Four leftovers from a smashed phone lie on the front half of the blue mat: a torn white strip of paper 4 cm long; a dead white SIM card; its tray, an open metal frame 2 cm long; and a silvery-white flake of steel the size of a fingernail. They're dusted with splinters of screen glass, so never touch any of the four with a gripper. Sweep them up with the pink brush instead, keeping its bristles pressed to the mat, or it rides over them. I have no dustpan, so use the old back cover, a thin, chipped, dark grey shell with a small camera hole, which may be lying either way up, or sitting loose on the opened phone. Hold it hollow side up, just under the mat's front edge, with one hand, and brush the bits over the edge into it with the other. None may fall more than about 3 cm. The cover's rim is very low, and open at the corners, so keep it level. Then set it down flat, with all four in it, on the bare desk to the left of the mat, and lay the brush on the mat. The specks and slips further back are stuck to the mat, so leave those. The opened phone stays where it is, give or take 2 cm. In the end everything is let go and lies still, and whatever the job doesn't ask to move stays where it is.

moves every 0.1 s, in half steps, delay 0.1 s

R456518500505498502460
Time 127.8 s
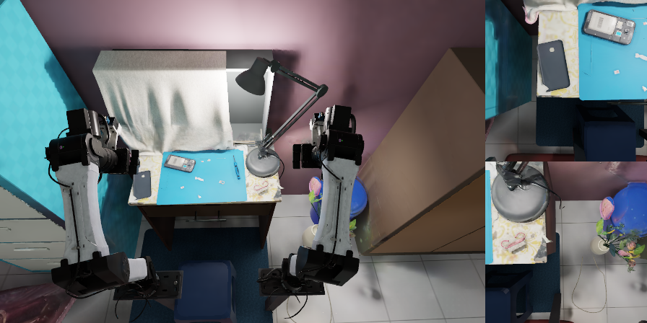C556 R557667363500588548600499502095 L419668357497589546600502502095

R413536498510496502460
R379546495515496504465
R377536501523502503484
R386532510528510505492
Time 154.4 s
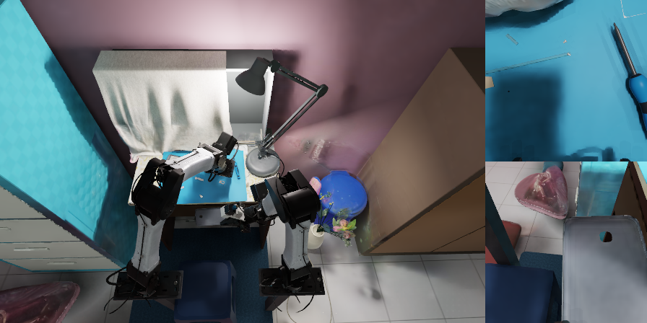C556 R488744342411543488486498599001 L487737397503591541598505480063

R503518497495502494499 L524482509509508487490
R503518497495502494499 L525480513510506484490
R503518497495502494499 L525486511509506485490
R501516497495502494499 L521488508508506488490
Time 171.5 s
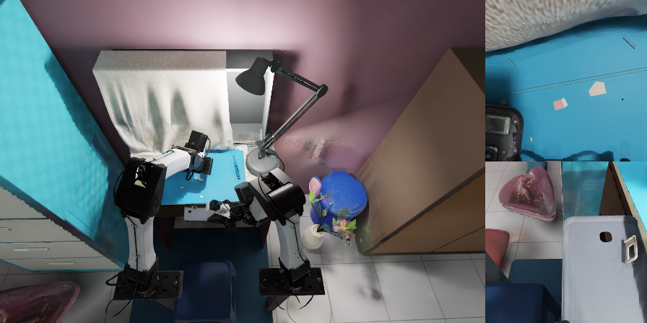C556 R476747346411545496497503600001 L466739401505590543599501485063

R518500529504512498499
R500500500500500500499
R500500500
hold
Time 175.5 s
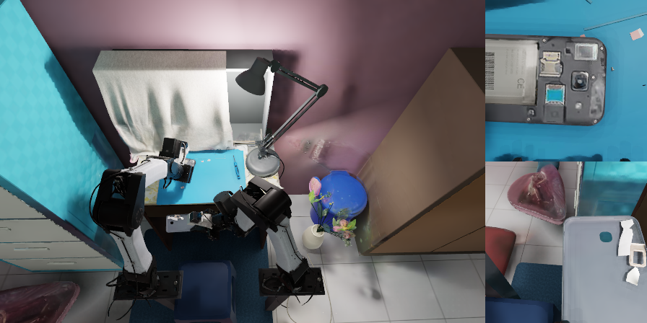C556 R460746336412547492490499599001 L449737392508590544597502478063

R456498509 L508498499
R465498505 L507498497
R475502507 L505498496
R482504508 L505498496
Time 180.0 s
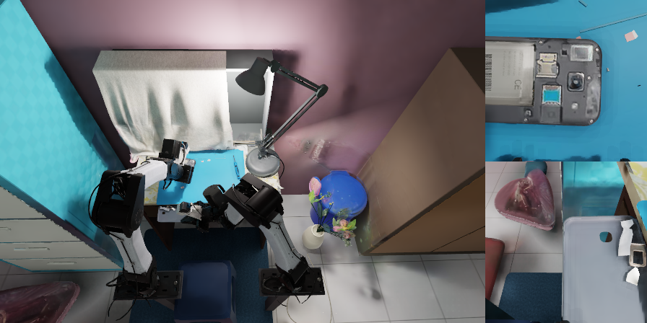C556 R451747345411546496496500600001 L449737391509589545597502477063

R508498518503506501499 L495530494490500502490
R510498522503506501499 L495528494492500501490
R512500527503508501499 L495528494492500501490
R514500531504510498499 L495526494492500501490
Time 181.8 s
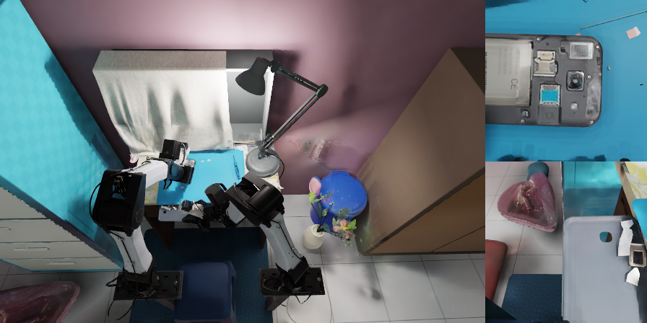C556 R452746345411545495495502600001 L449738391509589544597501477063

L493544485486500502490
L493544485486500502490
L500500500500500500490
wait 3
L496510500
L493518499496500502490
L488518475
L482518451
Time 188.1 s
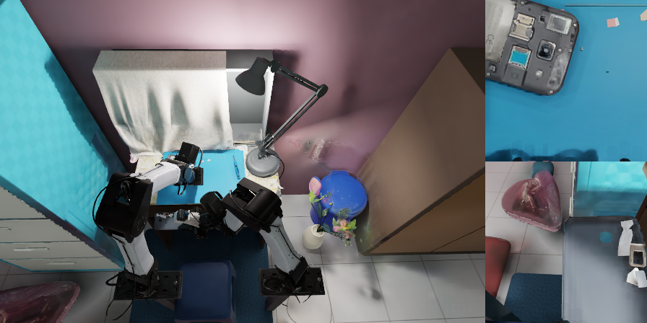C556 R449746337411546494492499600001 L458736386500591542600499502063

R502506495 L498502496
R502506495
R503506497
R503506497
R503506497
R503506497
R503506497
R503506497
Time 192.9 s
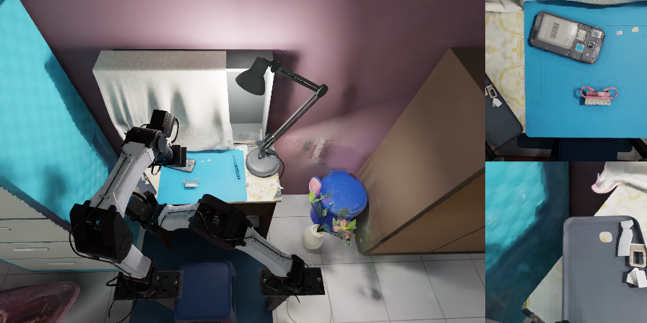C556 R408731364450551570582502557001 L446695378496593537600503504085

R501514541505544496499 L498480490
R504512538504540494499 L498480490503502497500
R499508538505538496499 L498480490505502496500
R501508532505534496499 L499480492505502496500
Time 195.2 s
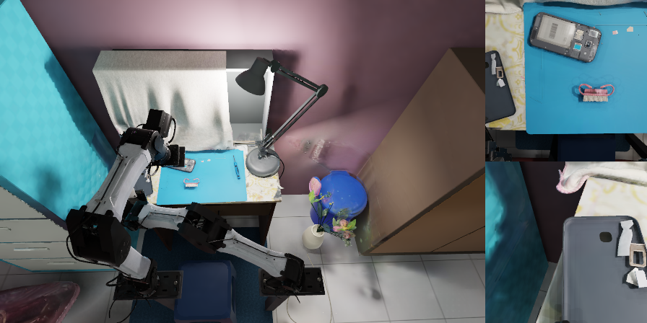C556 R402738372473553581595501531001 L445692377498592539600501503085

R503494507506506499499
R504494509506506499499
R504496509506506499499
R506496508506506499499
R505496506506506499499
R505496506506506499499
R505496506506506499499
R506496508506506499499
R505496506506506499499
R503498507506506499499
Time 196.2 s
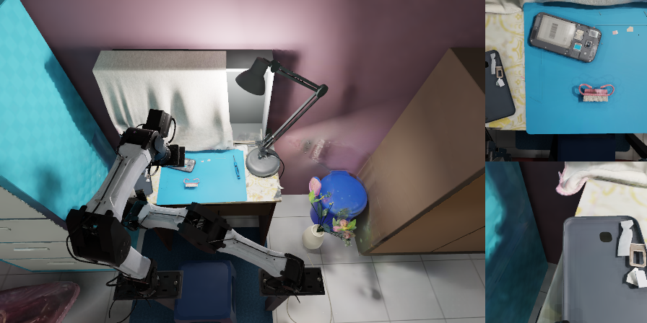C556 R403738372474552581595501530001 L445692377498592539600501503085

R502498505506504499499
R502496505504504500499
R502502505504504500499
R504508505504504498499
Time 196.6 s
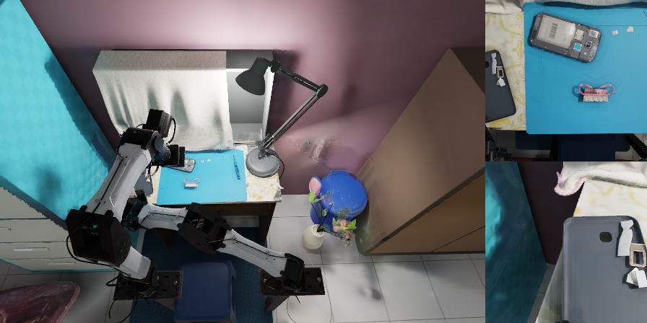C556 R403738372474552581595501530001 L445692377498592539600501503085

R504510505504504498499
R506514504503504497499
R506516504503504497499
R506512504504504498499
R506514504504504498499
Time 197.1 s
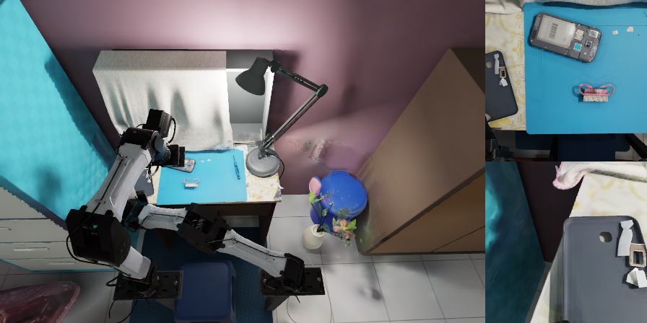C556 R403740372475553581595500530001 L445692377498592539600501503085

R506516504503504497499
R507518506503504497499
R508522503503504497499
R508528503502504495499
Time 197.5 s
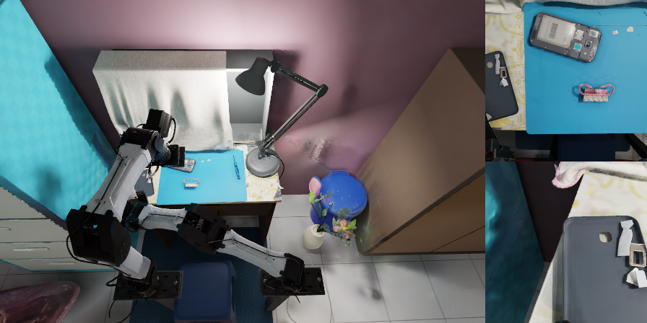C556 R403741372475552582596499529001 L445692377498592539600501503085

R510530502502504495499
R510536502501502493499
R512542501499502492499
R512544501499502492499
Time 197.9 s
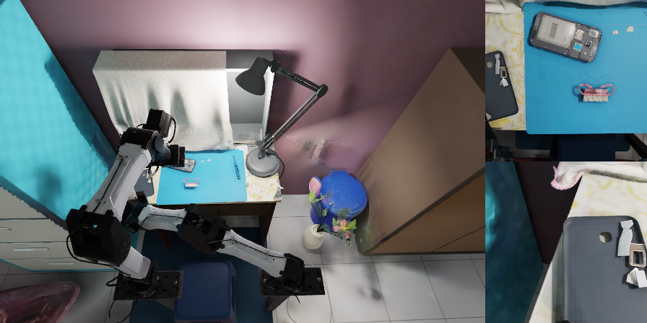C556 R403740372476551582596499529001 L445692377498592539600501503085

R500500500500500500499
hold
hold
hold
R500502500500500500514
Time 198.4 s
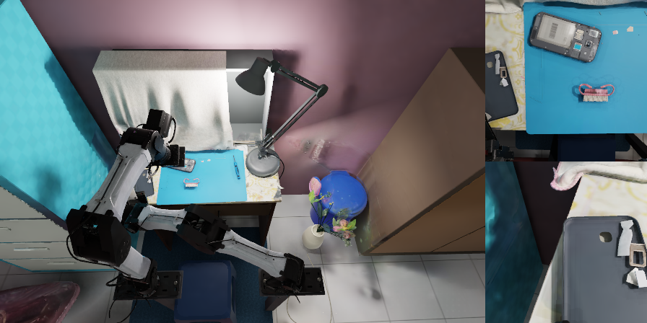C556 R403740372476551583596499528001 L445692377498592539600501503085

R500502500500500500514
R500502500500500500511
hold
hold
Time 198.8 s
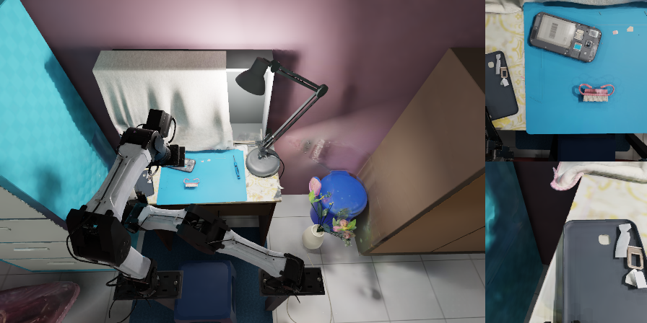C556 R403740372476551583596499528014 L445692377498592539600501503085

hold
R498480501502500504500
R495458502501500508500
R493436503503500512500
R489416505504500514500
R498400496504496514500
R506384489501492513500
R520382476497486508500
R520388471496482506500
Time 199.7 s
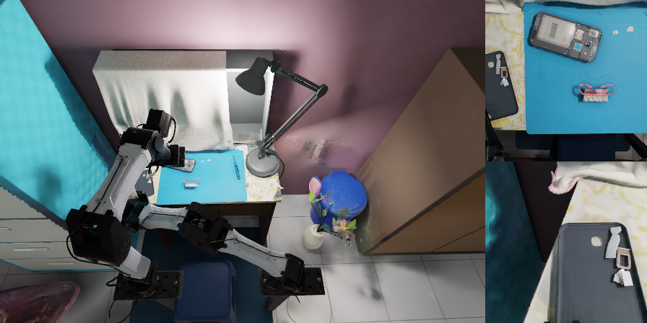C556 R405736371475552582595499530014 L445692377498592539600501503085

R522408470497482503500
R508434479499484503500
R507448481498486501500
R507454481498486501500
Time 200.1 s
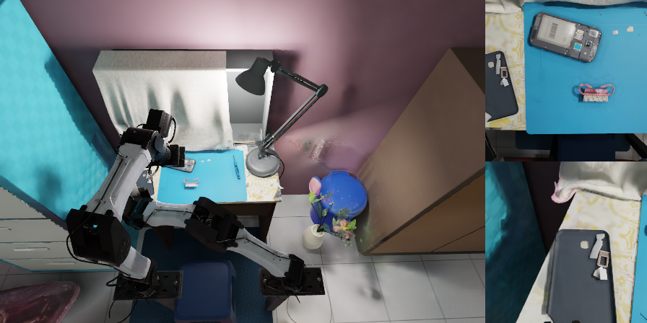C556 R409727367470555578593500536014 L445692377498592539600501503085

R511450480500488500500
R508440483501488502500
R504434485502490504500
R507438486502490504500
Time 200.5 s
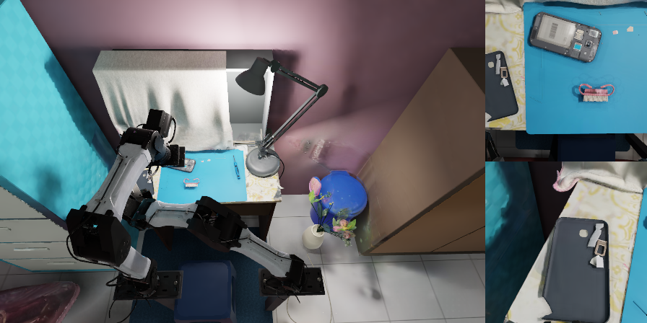C556 R412727365469558575592498540014 L445692377498592539600501503085

R509444485501490502500
R511450486500490500500
R506452489501492502500
R503456492501494502500
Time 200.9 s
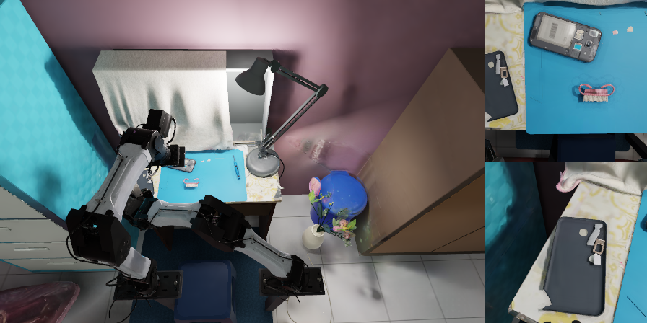C556 R413724363467559574591498542014 L445692377498592539600501503085

R502460495502494504500
R502462495
R502460495
R499454498504496505500
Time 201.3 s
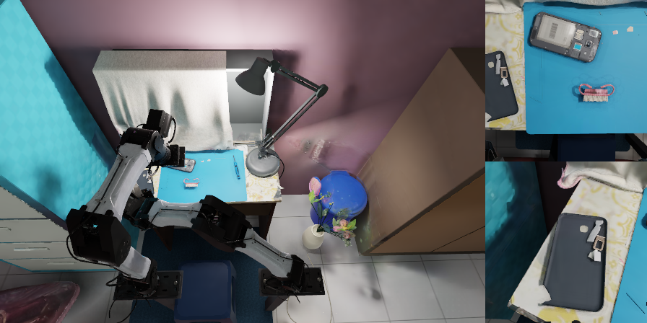C556 R413725362466560573590498543014 L445692377498592539600501503085

R497452499504498505500
R499452498504498505500
R497452499502498505500
R497452499502498505500
R497452499503498507500
R497450499503498507500
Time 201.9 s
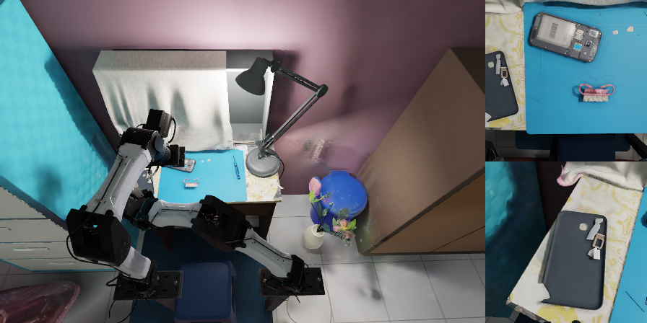C556 R414725362467560573590497544014 L445692377498592539600501503085

R496450500503498507500
R496450500503498507500
R496450500503498507500
R496450500503498507500
R496450500503498507500
R496454500503498507500
R497464499504498505500
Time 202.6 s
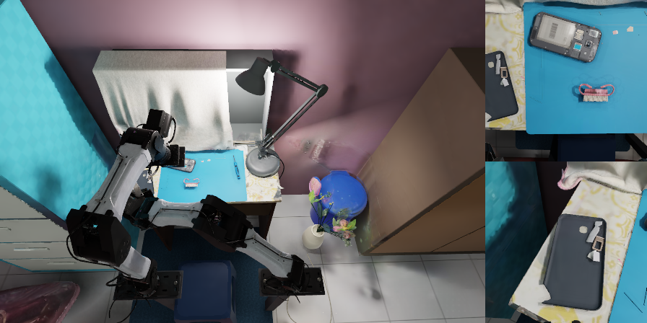C556 R414722362466559573590498544014 L445692377498592539600501503085

R497482499
hold
hold
hold
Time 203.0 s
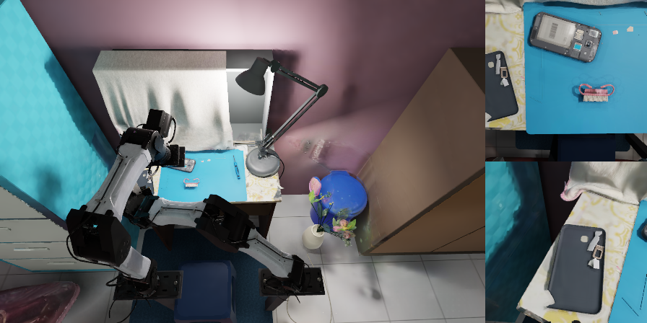C556 R413718362464558573590499544014 L445692377498592539600501503085

hold
hold
hold
hold
hold
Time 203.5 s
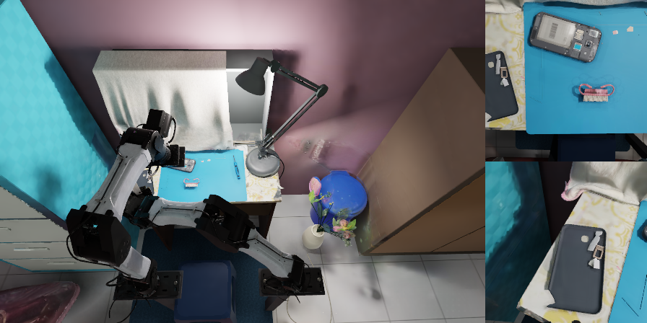C556 R413718362464558573589499545014 L445692377498592539600501503085

hold
hold
hold
hold
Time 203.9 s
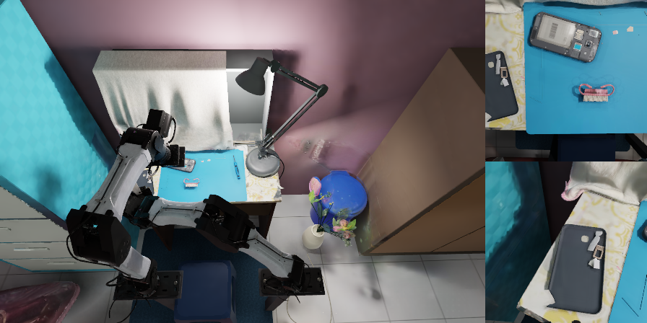C556 R413718362464558573589499545014 L445692377498592539600501503085

hold
hold
hold
hold
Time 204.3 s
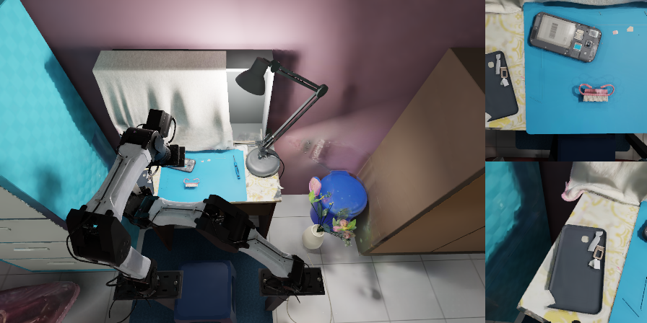C556 R413718362464558573589499545014 L445692377498592539600501503085

done
